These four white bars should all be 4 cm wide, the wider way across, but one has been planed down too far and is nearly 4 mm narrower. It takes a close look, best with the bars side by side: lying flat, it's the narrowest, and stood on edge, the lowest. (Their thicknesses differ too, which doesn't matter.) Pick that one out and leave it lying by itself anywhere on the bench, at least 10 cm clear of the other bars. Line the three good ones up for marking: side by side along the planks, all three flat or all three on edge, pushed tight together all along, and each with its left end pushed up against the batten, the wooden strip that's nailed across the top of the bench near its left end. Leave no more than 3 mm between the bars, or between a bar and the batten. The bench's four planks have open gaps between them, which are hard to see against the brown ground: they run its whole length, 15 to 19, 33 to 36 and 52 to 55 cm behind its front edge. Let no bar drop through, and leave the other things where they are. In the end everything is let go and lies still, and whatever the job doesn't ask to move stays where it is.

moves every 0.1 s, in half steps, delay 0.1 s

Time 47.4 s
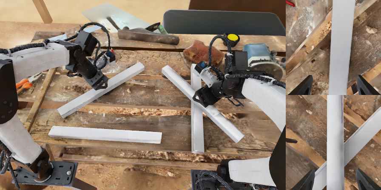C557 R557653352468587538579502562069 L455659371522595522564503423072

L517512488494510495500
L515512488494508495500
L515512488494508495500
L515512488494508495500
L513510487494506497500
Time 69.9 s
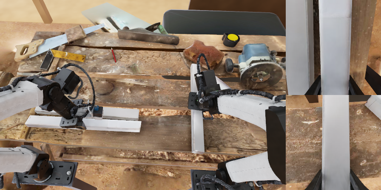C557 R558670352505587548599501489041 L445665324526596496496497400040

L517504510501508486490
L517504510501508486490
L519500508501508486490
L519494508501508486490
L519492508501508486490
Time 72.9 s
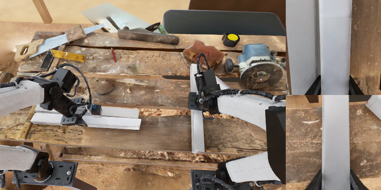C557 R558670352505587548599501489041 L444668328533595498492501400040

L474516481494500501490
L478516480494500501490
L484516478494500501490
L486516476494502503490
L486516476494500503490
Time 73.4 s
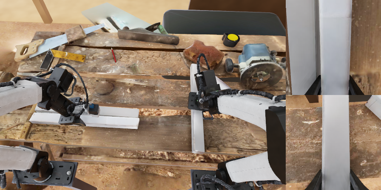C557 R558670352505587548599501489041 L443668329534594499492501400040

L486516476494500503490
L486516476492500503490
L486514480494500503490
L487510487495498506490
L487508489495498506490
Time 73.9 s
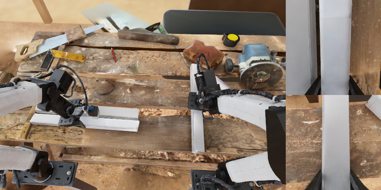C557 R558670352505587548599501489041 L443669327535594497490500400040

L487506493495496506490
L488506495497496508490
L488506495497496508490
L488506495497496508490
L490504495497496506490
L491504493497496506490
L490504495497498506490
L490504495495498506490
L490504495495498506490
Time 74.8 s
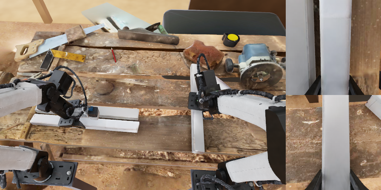C557 R558670352505587548599501489041 L443670327536593497490500401040

L490504495495498506490
L490504495495498506490
L490504495495498506490
L490504495495498506490
L490504495495498506490
R481478492 L493502493495498506514
R461458484 L495500493495498506507
R446436476 L497496494495498506506
R457438485 L510494499
R453414491506504501490 L516450502501498494500
R444392496510504499490 L516408504503494494500
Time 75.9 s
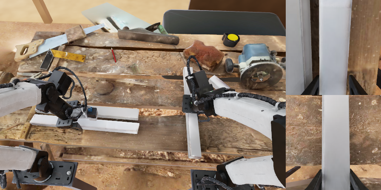C557 R550667346502590543600501493041 L439670326530595495493497400047

R424374494514488499490 L507392513505478492500
R420368494516474500490 L500398522505466488500
R431394485514470499490 L490428523501460488500
R434418477510468497490 L485444529501460490500
R444438480510470497490 L492452533505468488500
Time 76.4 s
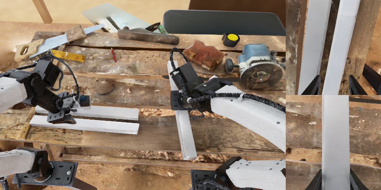C557 R534652341494589544600503508041 L435657327530595502513498401047

R436446481510468499490 L494450542509468489500
R425448484514466501490 L493446546513468489500
R425448488516466504490 L495448548513470489500
R417450487515464506490 L493446550515470490500
R413454487513464507490 L489446551515468490500
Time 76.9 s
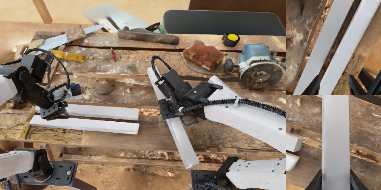C557 R523650333487590541595500530041 L429652331529595508537497407047

R416456491513468507490 L491446549517470490500
R409460490511466507490 L488444553517470490500
R405464490511464507490 L488442555517468490500
R406462492511466509490 L490444553517470492500
R400460492513464511490 L488444553517470492500
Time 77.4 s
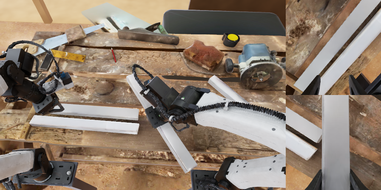C557 R510650326479591536587500550041 L423646336527595517558498418046

R394458493513462511490 L486444553517468492500
R396456497513464513490 L486446555517470492500
R388456498512462515490 L484444557519468492500
R384456498514460518490 L482444556519468492500
R388456498514464518490 L484448555517470494500
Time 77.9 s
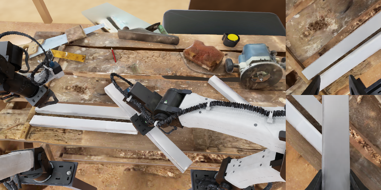C557 R497650321473592530574500568041 L417641340523594525575499434046

R382456496512462517490 L484446559517470494500
R376454497512460517490 L482446560517468494500
R383454500512462519490 L482448558517470494500
R382456498510460519490 L480448560517468494500
R380458495510458517490 L477446562517466494500
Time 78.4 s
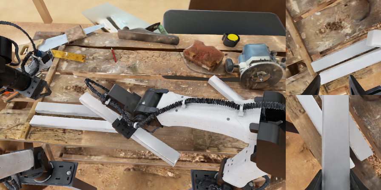C557 R481650318467591523557500582041 L411636345517593531588500453046

R384458496510460517490 L480448560519470494500
R382458492508458517490 L478446560519468496500
R382460490506456517490 L477444562519466496500
R390460493506460515490 L479446562519468496500
R391468487507458513490 L473442566519470496500
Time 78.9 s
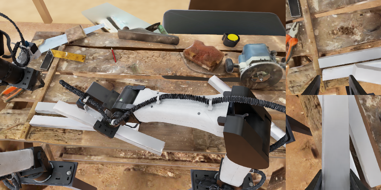C557 R466649317460590516539501592041 L406631348511593535596499473046

R395476481505456511490 L467440569519470496500
R404480480503458508490 L469440569518474498500
R419504483503464508490 L484452557518486498500
R435526483503468508490 L499464544516496498500
R445536486503472508490 L506470539516502498500
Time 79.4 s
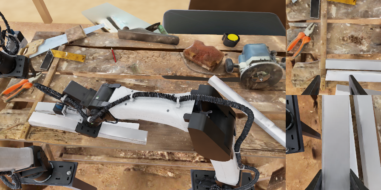C557 R449652315457590506517501599041 L399625354503592538600499493046

R449536491505478513490 L506470539516504500500
R448524497506484519490 L506470541516504500500
R452512499506490521490 L506470543518504500500
R456510497506492519490 L506474537516504500500
R458510498504492517490 L505482531514504499500
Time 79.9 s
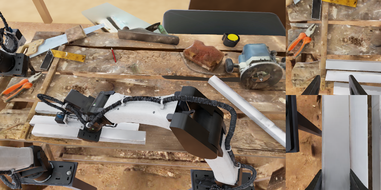C557 R448662314459591502509502600041 L398624355503592539600499495046

R462508498504492517490 L505486525510504499500
R462506498505494515490 L508492519508504499500
R464504498505494515490 L509494511504504498500
R462504498505494515490 L508498505
R464506496505494515490 L506500501
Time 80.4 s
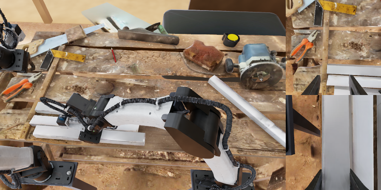C557 R447666314458591502509502600041 L398622359502590543600500494046

R466500496503494514490 L504500498
R466494496503494514490
R466492496503494512490
R468492497503494512490
R468492497503494512490
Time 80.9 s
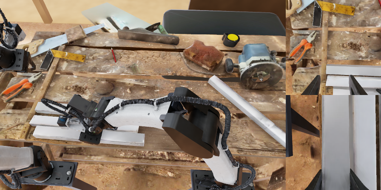C557 R447668314457590502509501600041 L399622359504590544600499493046

R468492497503494512490
R472490497503494510490
R476488497503496508490
R482486500503498508490
R488486503501500506490
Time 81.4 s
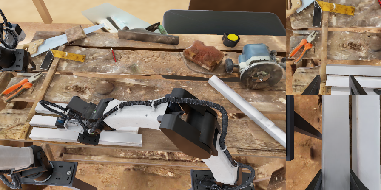C557 R444668313454589502506501600041 L399622359504590544600499493046

R491488505
R496490504
R498490504
R498492504
R498492504
R498492504
R500494502
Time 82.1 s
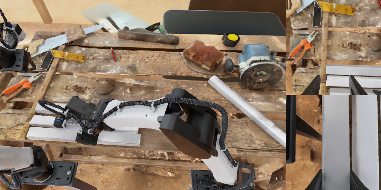C557 R443667313452588502506501600041 L399622359504590544600499493046

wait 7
R502510502
R500520502
R496522502
R492524501
R486524503
R479522504
R474516503
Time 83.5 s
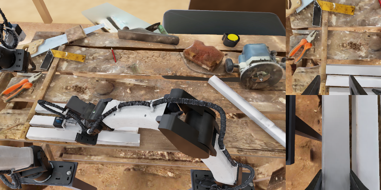C557 R442668313452588502506501600041 L399622359504590544600499493046

R480512502
R482512498
R484516496
R482520496
R489520493
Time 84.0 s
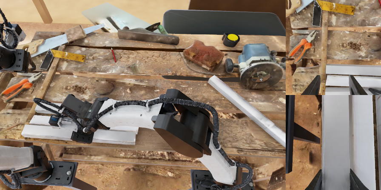C557 R438667315450587503506500600041 L399622359504590544600499493046

R497522490499500494490
R503522488499500492490
R505522488499500492490
R505522488499500492490
R505524490499500492490
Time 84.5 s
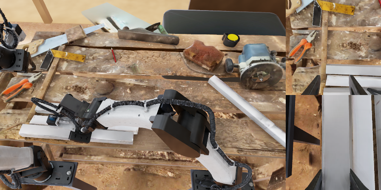C557 R436667315449586503505500600041 L399622359504590544600499493046

R507522493499502494490
R507516495499502494490
R508516497499502494490
R508516497
R510514497
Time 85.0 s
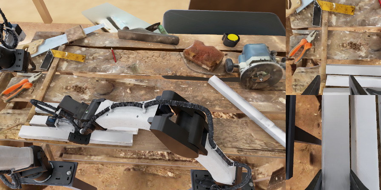C557 R435668314450586502506501600041 L399622359504590544600499493046

R510514497
R510514497
R510514497
R510514499
R510512497
R510512497
R510512497
R510512497
R508512497
R508512499
R508512499
R506510499
R506510499
R506510499
R506510499
R506510499
R506510499
R506510499
R506508499
R506508499
R506508499
R512508497
R519506494
R523506494
R529508493
R533510493
R539510492499500494490
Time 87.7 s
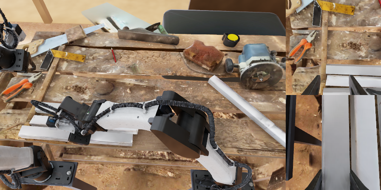C557 R435668314448585503506500600041 L399622359504590544600499493046

R539510494497500492490
R539512494497500492490
R537514494497500490490
R537514494495500489490
R535514494495500487490
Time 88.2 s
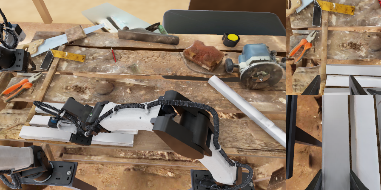C557 R436668314446584504506499600041 L399622359504590544600499493046

R535514496495500487490
R535514496495500487490
R535514496495500487490
R535514496495500487490
R535514496495500487490
R535514494495500487490
R535514494495500487490
R535514494495500487490
R535514496495500487490
R535514496495500487490
R535514496495500487490
R537498496495500487490
R537484494495500487490
R539482494495500487490
R541482494495500487490
R539490494495500487490
R535494496497498490490
R532494497497500492490
R530500497497500492490
